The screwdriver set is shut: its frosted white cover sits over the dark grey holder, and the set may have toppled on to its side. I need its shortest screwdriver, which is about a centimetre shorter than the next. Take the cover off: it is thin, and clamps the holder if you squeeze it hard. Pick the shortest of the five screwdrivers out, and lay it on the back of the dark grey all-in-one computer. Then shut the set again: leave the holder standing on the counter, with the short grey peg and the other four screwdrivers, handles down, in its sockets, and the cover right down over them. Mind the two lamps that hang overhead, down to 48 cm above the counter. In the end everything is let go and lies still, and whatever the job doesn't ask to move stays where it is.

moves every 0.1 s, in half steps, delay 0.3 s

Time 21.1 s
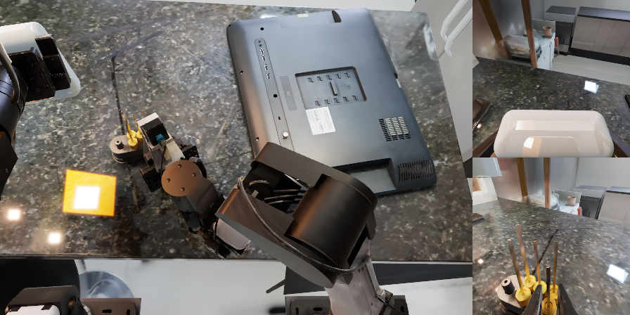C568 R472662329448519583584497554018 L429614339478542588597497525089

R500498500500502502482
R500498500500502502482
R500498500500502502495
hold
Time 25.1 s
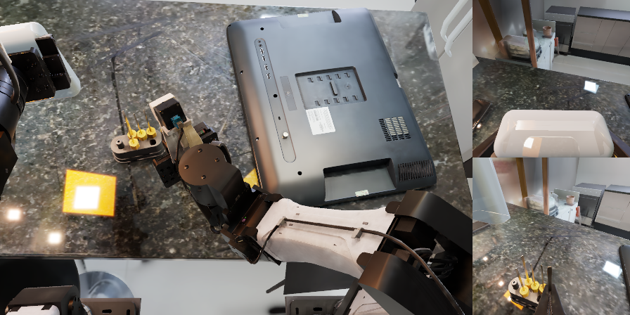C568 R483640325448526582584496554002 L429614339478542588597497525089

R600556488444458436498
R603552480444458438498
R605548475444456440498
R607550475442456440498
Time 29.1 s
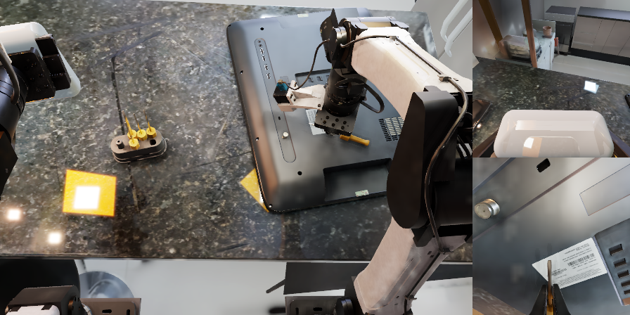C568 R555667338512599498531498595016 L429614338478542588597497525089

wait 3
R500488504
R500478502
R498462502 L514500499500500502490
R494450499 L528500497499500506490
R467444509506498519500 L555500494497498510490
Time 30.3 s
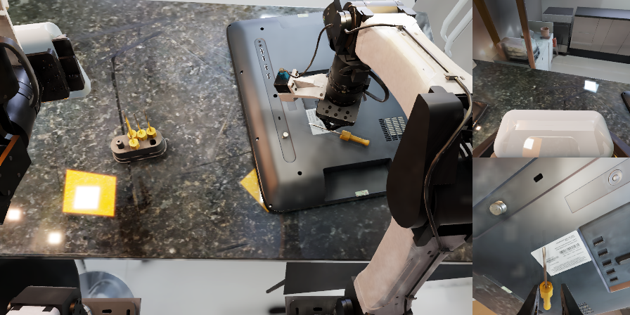C568 R553661340508600499531499595025 L436614339479541589597500523089

R378438536523492569500 L560502488494484521490
R375434541527490569505 L559496490496482522490
R375430545529492571500 L558492488498482522490
R374428549531492572505 L549496489498484520490
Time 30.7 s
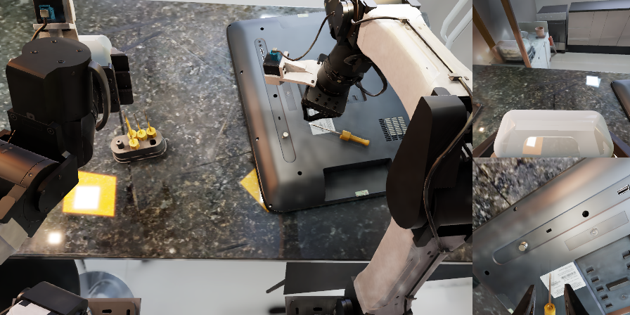C568 R540657343482598502529504596033 L452616336478542588598510519089

R372426549529494573500 L537502490498484518490
R381428546527494569505 L513510491499484512490
R391436539523494565500 L498512496499486508490
R408446531518496556500 L490512497501490506490
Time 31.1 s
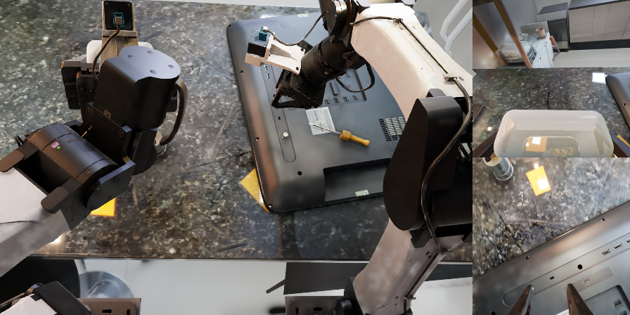C568 R525652348453588509525504597038 L465616335473541587596519520089

R419454526515496550500 L490512499499492506490
R435460523514496540500 L494514499499494506490
R446468519511498533500 L496512500498496504490
R463478512508498523500 L496512500498496504490
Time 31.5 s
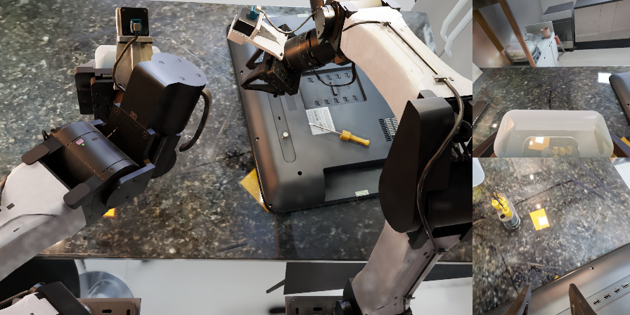C568 R511645353431571515522501598042 L466617334469540586595522524089

R475488507504498517500 L498512500498496504490
R483490504503498512500 L498512500497496506490
R486494503503500508500 L498512498497498506490
R488496501501500508500 L498510498
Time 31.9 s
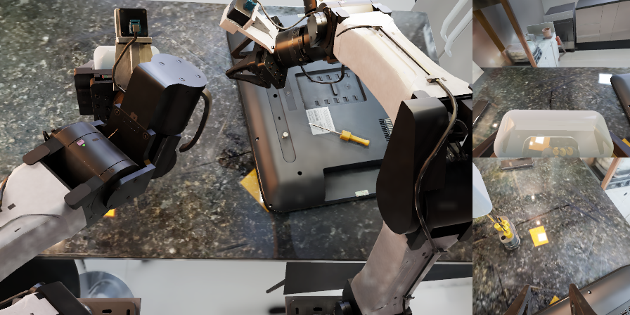C568 R505641356423561517521499598042 L466617334468540586594521525089

R488498501501500506500 L496506498
R490496499
R492496499
R496498500
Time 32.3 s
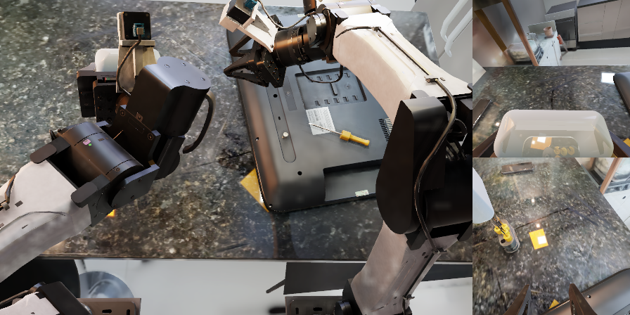C568 R504641356421559518521499598042 L466619334466540585594523526089

hold
hold
hold
hold
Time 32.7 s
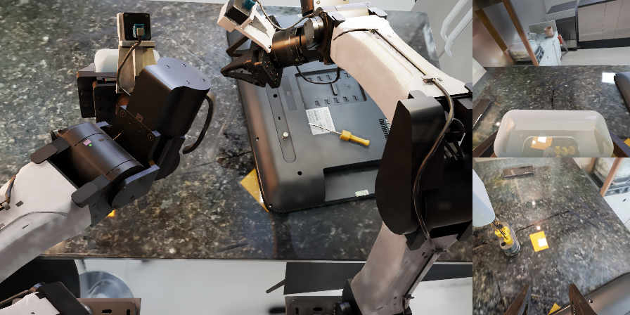C568 R503641356420557518521499598042 L466619334466540585593524526089

L502502500
L504504500
L504514500498502500490
L506522501
L506532501
L506534503
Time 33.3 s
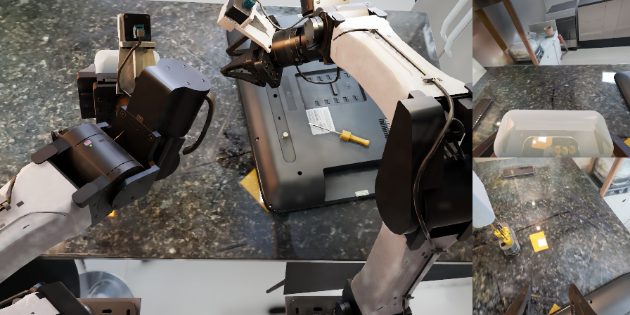C568 R503641356420557518521499598042 L466620334466540585593524526089

L508536505
L510534505
L510534505
L510532505
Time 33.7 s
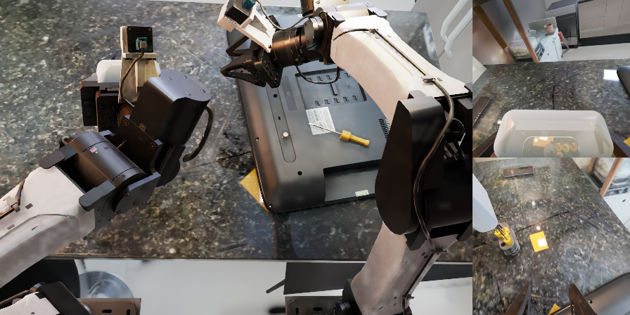C568 R503641356420557518521499598042 L465625333465541584593526526089

L509532507
L511532507
L511534507
L510534505
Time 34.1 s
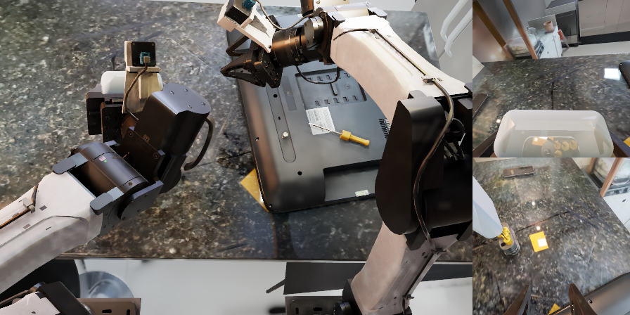C568 R503641356420557518521499598042 L465631333465541584593526526089

L510528505
L510524505
L511516507
L510514505
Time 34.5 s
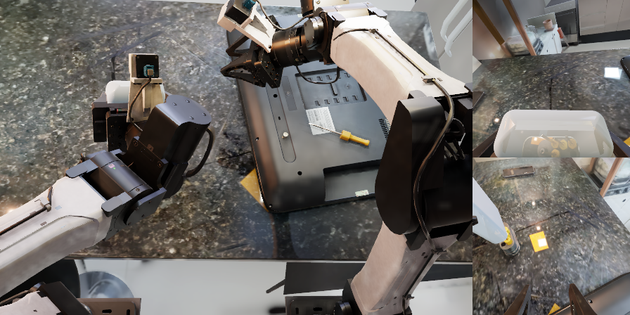C568 R503641356420557518521499598042 L465637333465541584593526526089

L510506505
L510504505
L510502505
L508502503
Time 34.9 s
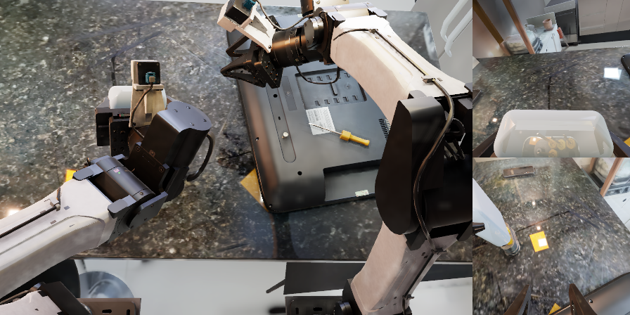C568 R503641356420557518521499598042 L465640333465541584593526526089

L508502503
L508502503
L506502503
L504502500
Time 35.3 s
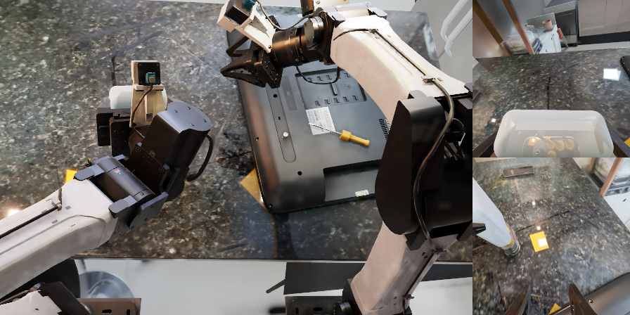C568 R503641356420557518521499598042 L465640334466540585593525526089

L504500500
hold
hold
hold
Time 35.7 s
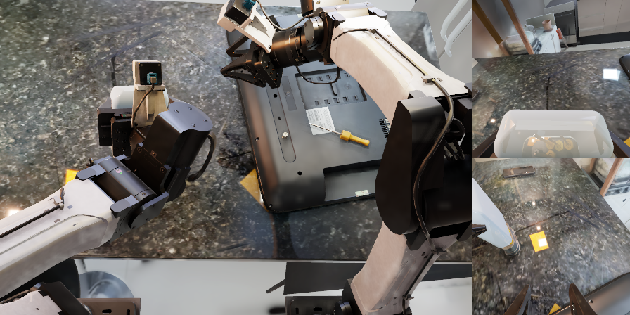C568 R503641356420557518521499598042 L466640334466540585593525526089

hold
L502504502
L504508502
L504512502
L502516500500498500490
L500520500
L500522500
L496516500
L496514500
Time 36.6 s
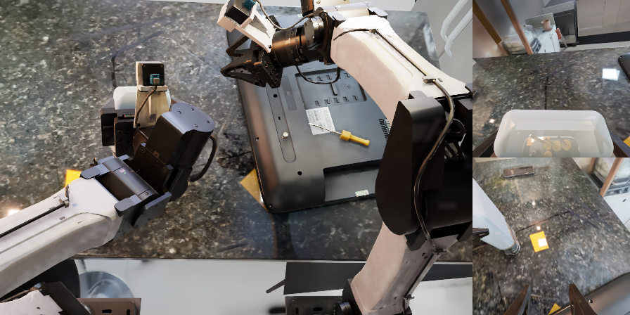C568 R503641356420557518521499598042 L467642334466541585594525525089

L496512500
L496512500
L496514500
L496516500
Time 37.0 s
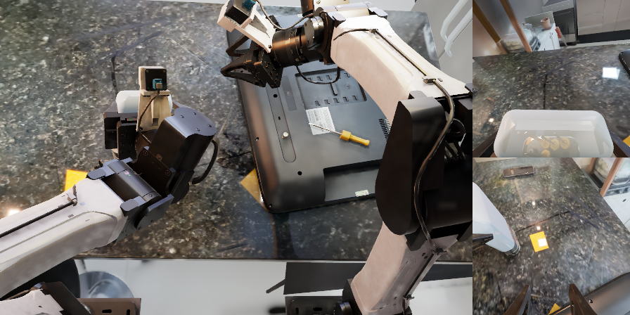C568 R503641356420557518521499598042 L467645334466541585594525525089

L496514500
L496516498
L496516498
L496512498
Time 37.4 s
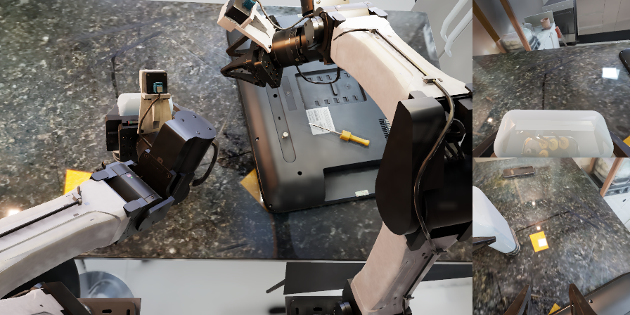C568 R503641356420557518521499598042 L467647334466541585594525525089

L492508497502498496490
L490502497503498494490
L488500497503498490490
L488498497503498488490
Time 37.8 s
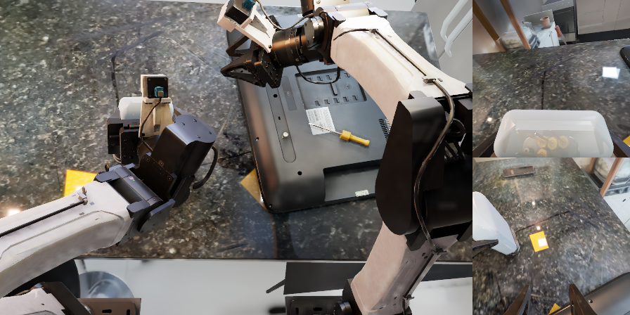C568 R503641356420557518521499598042 L467649334466541585594525525089

L484492496506498484490
L482490498506498484490
L480492498506498484490
L482492498506498484490
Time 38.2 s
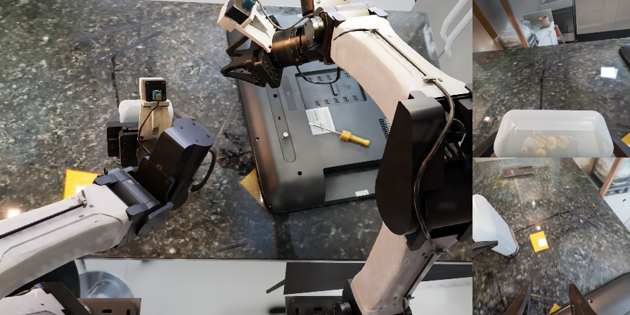C568 R503641356420557518521499598042 L467650333468541585594522525089

L482494498505498486490
L482496498503498488490
L482496498503498490490
L482498498501498490490
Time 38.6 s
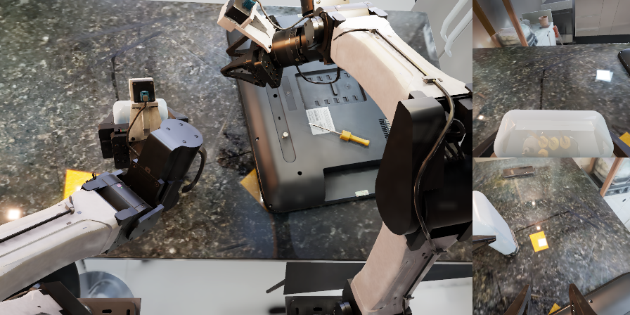C568 R503641356420557518521499598042 L465649333470541586595516526089

L480500496501498490490
L480502496501498490490
L481504494501500492490
L480504496501500492490
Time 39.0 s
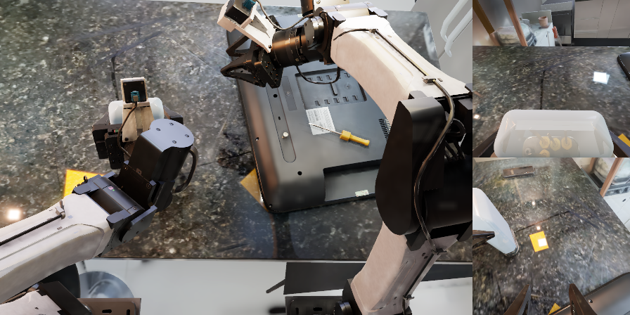C568 R503641356420557518521499598042 L463649333471541586596512526089

L480506496501500492490
L480510496499500494490
L483516494499500492490
L484512494501500490490
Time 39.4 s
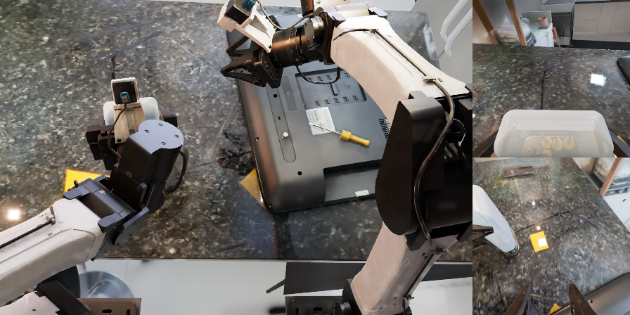C568 R503641356420557518521499598042 L461648333472541587596508527089

L484508496505498486490
L484504498505498486490
L488504501505498486490
L490506501505498490490
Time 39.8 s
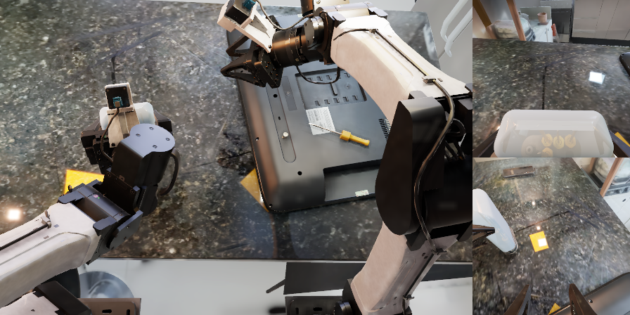C568 R503641356420557518521499598042 L459652332474543586596506526089

L494512501505500492490
L494516499503500492490
L494514501
L494514499
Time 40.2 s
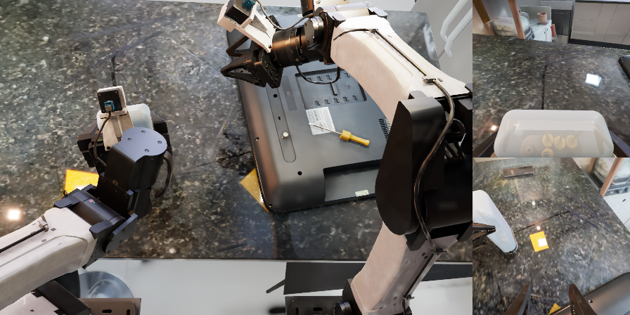C568 R503641356420557518521499598042 L458653331475543587596501527089

L494512499
L494512497
L494512497
L494512497
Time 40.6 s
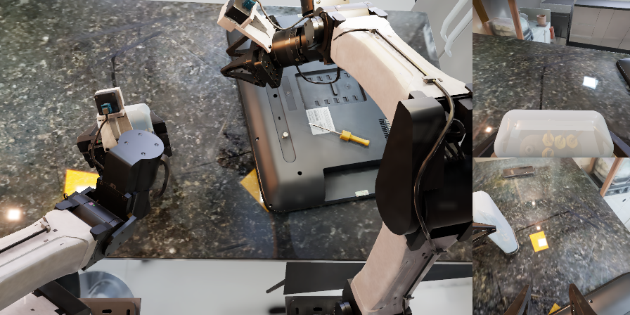C568 R503641356420557518521499598042 L458653332476541588596498527089

L494512497
L494512495
L496512496
L496512496
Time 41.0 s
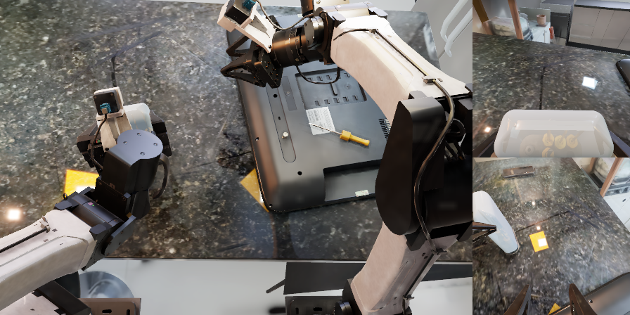C568 R503641356420557518521499598042 L458653332477541588596497527089

L496512496
L496512496
L496512496
L496512496
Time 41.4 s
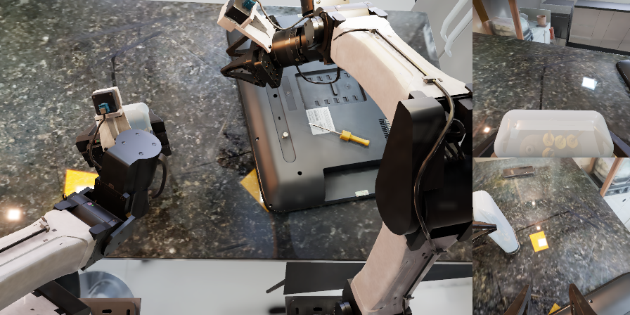C568 R503641356420557518521499598042 L458653332477541588596497527089

L498506498498500502514
L500500500500500500506
L502494496500500500506
L504474498
L509452495508498497500
L511436491510500497500
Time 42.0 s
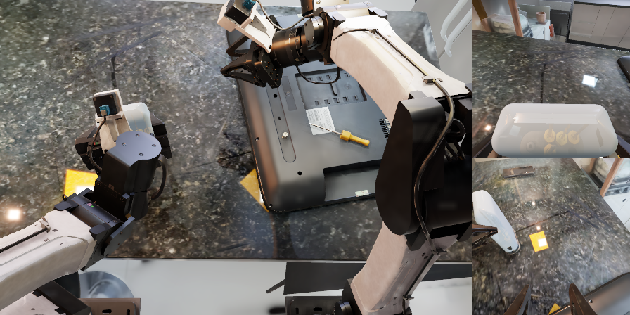C568 R503641356420557518521499598042 L457655331477543587596498526094

L513422487512498497500
L513412489514496497500
L514398481514496497500
L511390473512494497500
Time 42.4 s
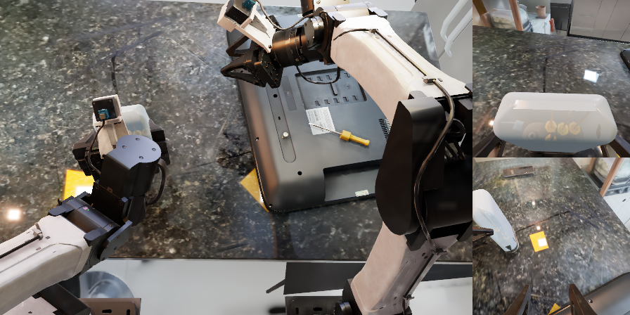C568 R503641356420557518521499598042 L457655328478546586597499526094

L508382465512494499500
L504380458510492499500
L497414470508490501500
L490442481506490503500
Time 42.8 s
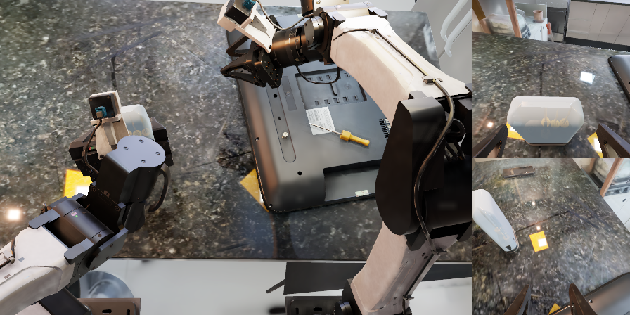C568 R503641356420557518521499598042 L461645325480545587597497524094

L487466493506490503500
L492464497510492501500
L496456504514494497500
L499454506514494497500
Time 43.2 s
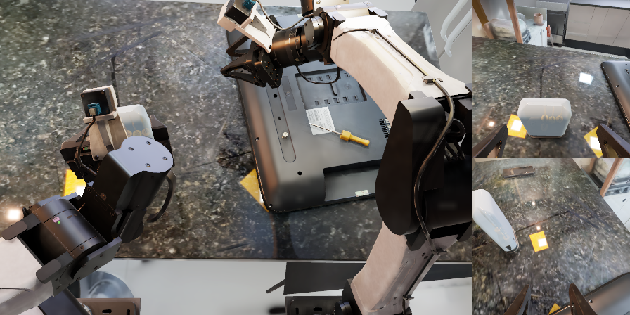C568 R503641356420557518521499598042 L462637320479545587597498524094

L501456506515496495500
L502464504511498495500
L500480502506500497500
L502492502
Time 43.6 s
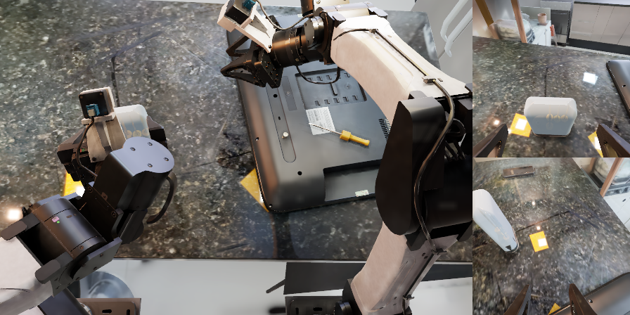C568 R503641356420557518521499598042 L460635320476544587596499527094

hold
hold
hold
hold
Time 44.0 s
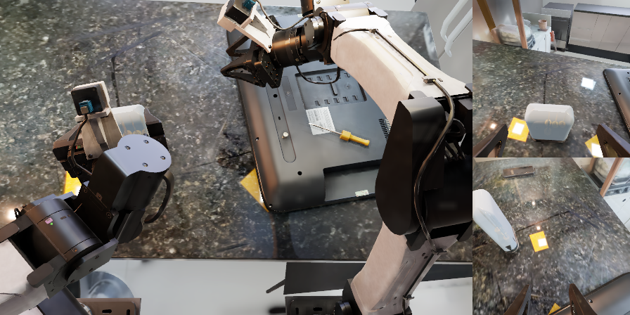C568 R503641356420557518521499598042 L460632320476541588596497528094

hold
hold
hold
hold
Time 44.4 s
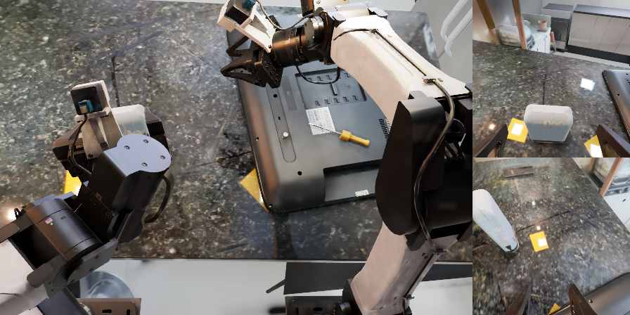C568 R503641356420557518521499598042 L460631320477541588596496527094

hold
hold
L502504500
hold
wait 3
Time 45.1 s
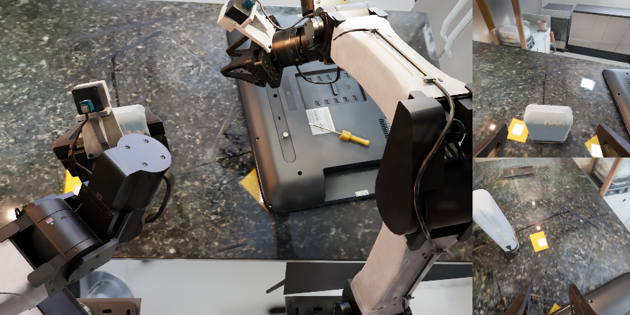C568 R503641356420557518521499598042 L461631320477541588596497527094

hold
hold
hold
hold
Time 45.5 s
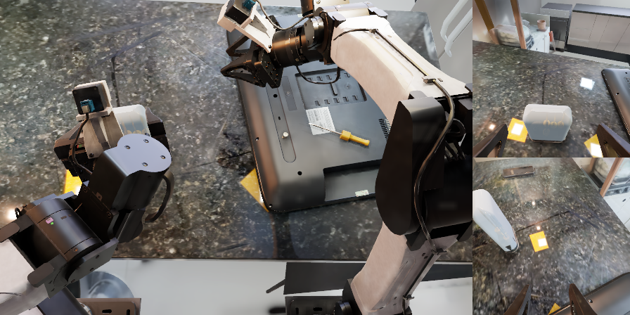C568 R503641356420557518521499598042 L461631320477541588596496527094

done
